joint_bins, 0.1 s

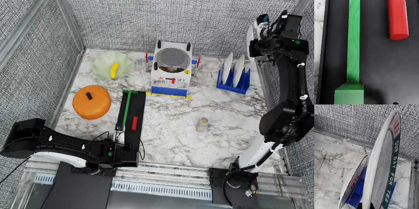R joints -8 104 112 -49 -12 -20, 500 -342 322, 76 11 -64, 24 -96 12, 5. L joints -86 58 16 -45 -38 -86, 112 198 30, 62 -1 -79, 1 -100 1, 49. Camera -161 22 871, 51 3 -86, 9 -100 1

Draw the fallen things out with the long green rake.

124 130 124 131 123 138 0 128 128 128 128 128 128 135
